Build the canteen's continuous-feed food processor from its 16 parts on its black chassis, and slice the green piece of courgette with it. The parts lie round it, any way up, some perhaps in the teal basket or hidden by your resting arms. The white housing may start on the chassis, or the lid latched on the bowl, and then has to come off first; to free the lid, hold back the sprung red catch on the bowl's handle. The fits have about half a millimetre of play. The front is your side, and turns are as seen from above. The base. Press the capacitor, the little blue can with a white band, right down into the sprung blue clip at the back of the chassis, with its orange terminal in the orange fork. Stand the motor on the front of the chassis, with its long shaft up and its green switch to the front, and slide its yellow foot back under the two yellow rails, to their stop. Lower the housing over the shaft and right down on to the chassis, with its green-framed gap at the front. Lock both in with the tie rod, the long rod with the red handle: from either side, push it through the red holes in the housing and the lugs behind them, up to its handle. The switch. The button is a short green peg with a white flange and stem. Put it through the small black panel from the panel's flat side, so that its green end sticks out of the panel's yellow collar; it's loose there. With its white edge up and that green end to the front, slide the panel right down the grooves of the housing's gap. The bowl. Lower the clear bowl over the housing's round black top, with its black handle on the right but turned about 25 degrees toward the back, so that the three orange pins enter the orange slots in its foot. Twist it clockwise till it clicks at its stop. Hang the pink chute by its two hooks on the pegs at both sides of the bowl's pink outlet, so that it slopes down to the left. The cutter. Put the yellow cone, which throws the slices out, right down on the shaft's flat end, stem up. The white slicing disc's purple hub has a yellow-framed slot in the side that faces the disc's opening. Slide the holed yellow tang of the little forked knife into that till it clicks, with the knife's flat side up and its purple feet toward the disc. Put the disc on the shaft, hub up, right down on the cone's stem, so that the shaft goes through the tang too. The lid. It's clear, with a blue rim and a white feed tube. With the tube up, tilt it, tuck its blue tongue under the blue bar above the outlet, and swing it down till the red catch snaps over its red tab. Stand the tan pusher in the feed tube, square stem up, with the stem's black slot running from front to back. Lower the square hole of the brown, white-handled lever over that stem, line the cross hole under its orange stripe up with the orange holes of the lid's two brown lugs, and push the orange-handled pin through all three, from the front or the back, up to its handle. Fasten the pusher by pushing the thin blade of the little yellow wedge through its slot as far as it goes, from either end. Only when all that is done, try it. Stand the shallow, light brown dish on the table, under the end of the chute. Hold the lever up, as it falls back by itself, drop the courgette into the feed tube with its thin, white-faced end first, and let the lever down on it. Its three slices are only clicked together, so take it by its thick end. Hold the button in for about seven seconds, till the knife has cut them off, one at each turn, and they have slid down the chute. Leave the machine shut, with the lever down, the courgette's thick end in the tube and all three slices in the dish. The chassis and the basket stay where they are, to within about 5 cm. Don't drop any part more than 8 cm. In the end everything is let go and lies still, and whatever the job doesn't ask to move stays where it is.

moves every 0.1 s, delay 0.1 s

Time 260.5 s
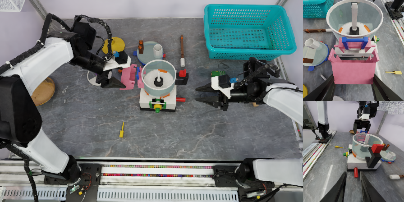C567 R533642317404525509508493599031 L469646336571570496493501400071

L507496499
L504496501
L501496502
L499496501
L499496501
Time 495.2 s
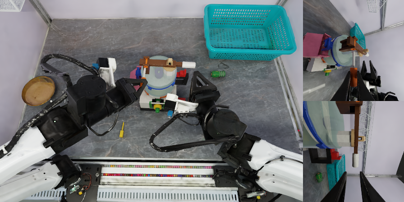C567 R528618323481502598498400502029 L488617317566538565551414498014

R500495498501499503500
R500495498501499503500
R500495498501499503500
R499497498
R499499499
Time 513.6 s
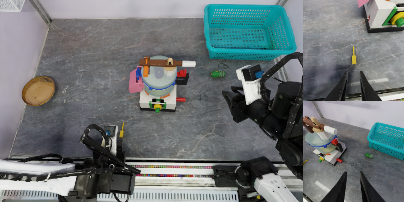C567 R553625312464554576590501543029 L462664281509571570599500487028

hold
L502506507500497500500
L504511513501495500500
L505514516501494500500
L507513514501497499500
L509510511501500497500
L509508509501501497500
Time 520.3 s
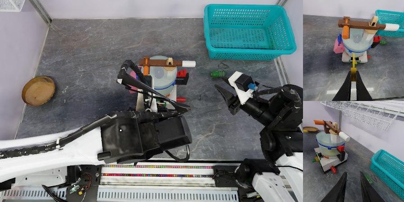C567 R549628322437523574569473567029 L495622303508565575600491496011

R492493503513488500500 L516487521503500508490
R492496503513488500500 L521485524503500508490
R493498503511490500500 L517490520502500508490
R493496501511490500500 L511496518501500509490
R494495501511490500500 L508500517501500509490
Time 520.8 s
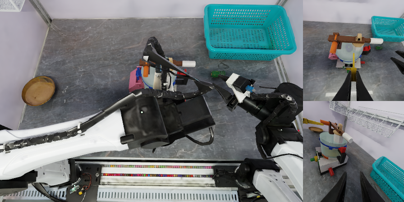C567 R547629324430516569562466571029 L504616310506564577600494497011

R495495501511491500500 L507502517501500508490
R495497500510492500500 L506504515500501508490
R496498499508493500500 L505504513500501507490
R496497499507493500500 L505504512500501506490
R497498499505495500500 L505505509500501505490
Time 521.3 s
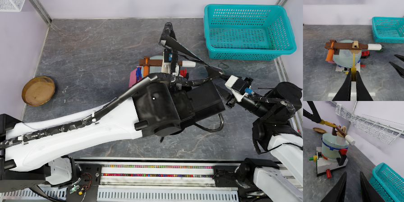C567 R545628326424509565556458571029 L506614315502564577600499498011

R496501500507493499500 L504506506500501505490
R496503501509490499500 L503506504500501504490
R496505503510489499500 L502506503500501504490
R497503500508491500500 L502506503500501503490
R497497497507494500500 L503506503500501503490
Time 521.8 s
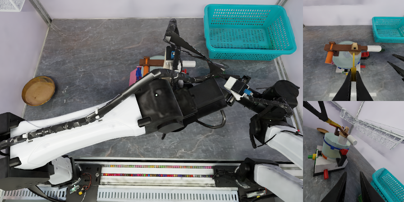C567 R544630328419505559550453572029 L507614316502564577600501498011

R498492495506496500500 L503505503
R499497497502498500500 L502504503
R499501498 L501501502
R500503498 L501498501
R500503498 L501498501
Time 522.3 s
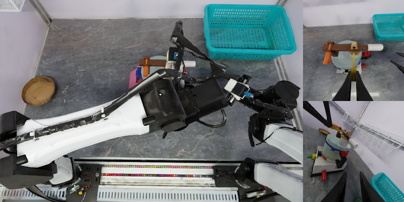C567 R544628327417501556547447570029 L507616317500565576600504497011

R500503499 L501498501
hold
hold
hold
hold
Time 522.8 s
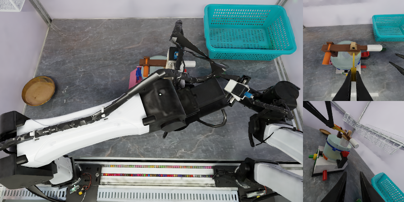C567 R543628327417501556547447571029 L507616317501564577600503497011

L499498502501499498490
L500497504502499496490
L499497506502499497490
L498498507
L497500504
L497500501
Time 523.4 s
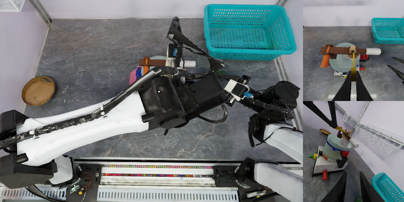C567 R543629327417501556547448571029 L508615319502563578600500498011

L498501499
L497501498
L497501498
L497501498
L497501498
L497501498
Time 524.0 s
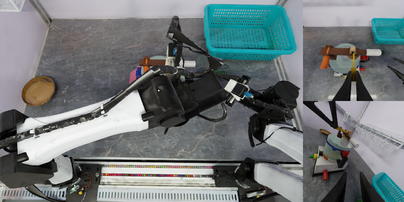C567 R543629327417502556547448571029 L508615320502563578600500498011

L498498499
L498498499
L499498499
L499498499
L499498499
hold
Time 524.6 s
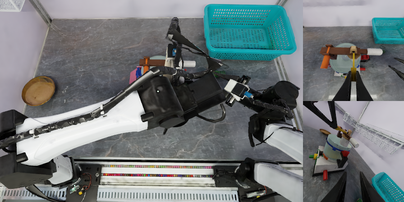C567 R543629327417502556547448572029 L508615320502563578600500498011

hold
hold
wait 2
L499500501500500500507
L499500503
L500501504
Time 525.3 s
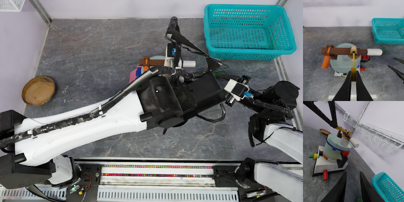C567 R543629327417502556547448572029 L507615320502563578600500498011

L500501505
L500501506
L500501506
L502501508
L503500509
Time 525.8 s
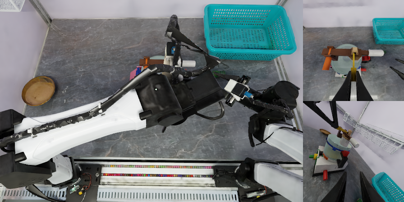C567 R543629327417502556547448572029 L507615321501563578600501498011

L503500511
L504501512
L504500513
L504500516500500497500
L505500515500499497500
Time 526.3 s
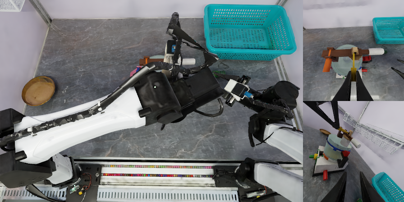C567 R543629327417502556547448572029 L506615322501563578600503496011

L505500514500499496500
L505499513500498496500
L505499513501498496500
L505499513501498496500
L505499513501498496500
L504499513501498496500
L505499513501498496500
L506499508501498496500
L506499505501498496500
L506499504501498496500
L506499501501499496500
L506499499501499496500
L506499498501499496500
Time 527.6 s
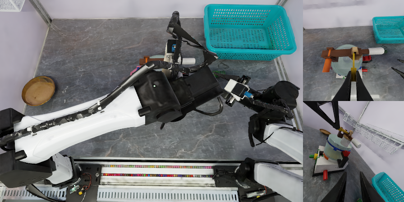C567 R543629327417502556547448572029 L506615322501564577600503496011

L506499496501498496500
L505499495501498496500
L504499495501499497500
L503499496
L502499498
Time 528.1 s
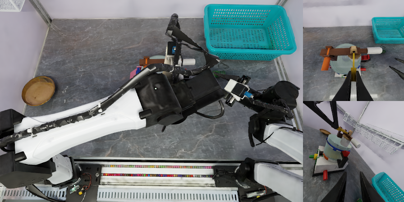C567 R543629327417502556547448572029 L507615321502564577600501496011

hold
hold
hold
L501499501501497499500
L500499502500496499500
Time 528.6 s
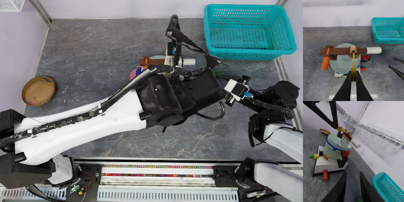C567 R543629327417502556547448572029 L508615320502563577600500497011

L500500504500496499500
L502499506500495498500
L503500506500496499500
L504502506
L504506505
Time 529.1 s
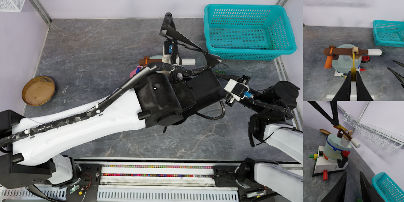C567 R543629327417502556547448572029 L507613320501563578600497501011

L504508505
L505508505
L505508505
L505507504
L502503502
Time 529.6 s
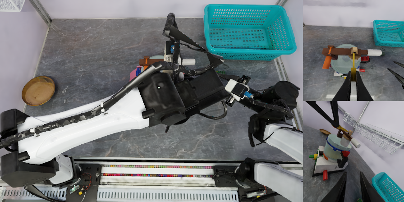C567 R543629327417502556547448572029 L507615321500563578600498502011

hold
L500498501
hold
hold
hold
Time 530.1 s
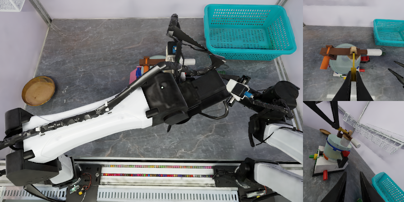C567 R543629327417502556547448572029 L508615321499563577600499502011

L499500502
L499500503
L499500503
L500500503
L501500503
L501500504
L501500504
L501500503
L501500503
L501500503
L501500503
hold
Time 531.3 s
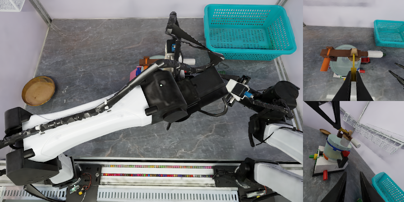C567 R543629327417502556547448572029 L508615322499563578600499502011

hold
hold
hold
hold
hold
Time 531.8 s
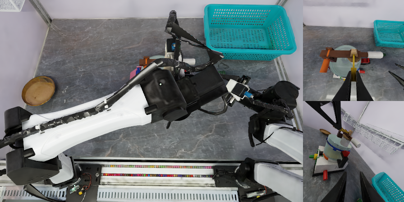C567 R543629327417502556547448572029 L508615323499563578600498502011

hold
L501501502
L501502505
L501502507
L501501508
L501500508
L501500508
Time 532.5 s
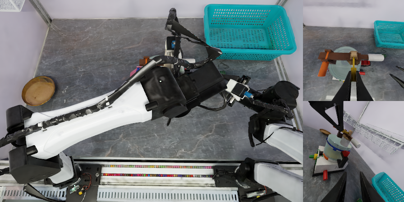C567 R543629327417502556547448572029 L508615325499563578600498503011

L501500508
L501500508
L501500505
L501500502
hold
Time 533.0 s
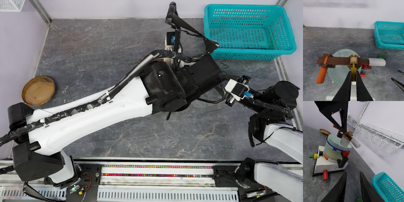C567 R543629327417502556547448572029 L508615328499563578600499503011

hold
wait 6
L501500501
L501500502
L501501503
L501501504
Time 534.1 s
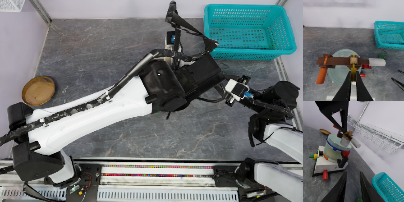C567 R543629327417502556547448572029 L508615328499563577600499502011

L501501504
L501501503
L501501503
L501501503
L501501503
L501501503
L501501502
L501501502
L501500502
L501500502
L501499503
L501499502
L501499502
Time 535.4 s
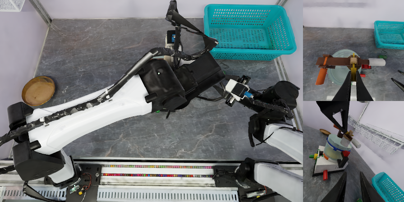C567 R543629327417502556547448572029 L508615329499564577600499502011

L501499502
L501499502
L501499502
L501499502
L501499502
L501499502
L501499502
R492504502494497502500 L502499499500500499514
R485508504488495505500 L503499497500501499514
R479513507483493507518 L502494490500501499509
